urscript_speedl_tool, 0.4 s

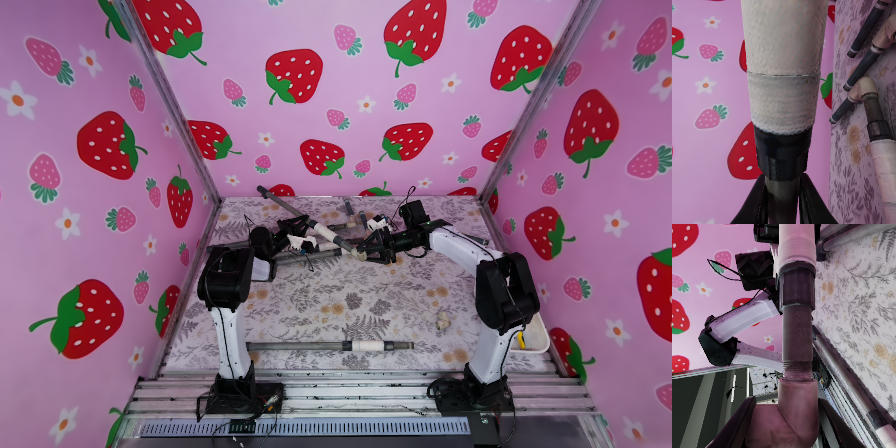R 65 689 466, -96 19 -18, 20 98 -4, 45. L -117 743 637, 70 -4 71, 15 98 -10, 22. Camera 894, -1 77 64, 100 2 0

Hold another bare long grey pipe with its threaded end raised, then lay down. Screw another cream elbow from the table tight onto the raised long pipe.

speedl(in_tool([0.001, 0.000, -0.001, 0.00, -0.01, -0.01]), a=5) # right
rq_move(255) # right
speedl(in_tool([0.002, 0.000, 0.000, -0.01, 0.02, 0.01]), a=5) # left
rq_move(255) # left
